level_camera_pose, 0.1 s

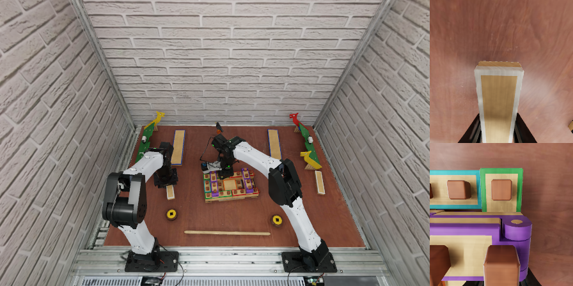R 36 849 485, -20 98 -2, -11 0 99, 31. L -212 840 423, 1 100 -1, 97 0 24, 31. Camera 903, 0 78 63, 100 0 0
R509712371480598498489500599031 L447710356501600499597500524031

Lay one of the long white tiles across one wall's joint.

R513719369489599493489506599000 L447710356500600499597500524000
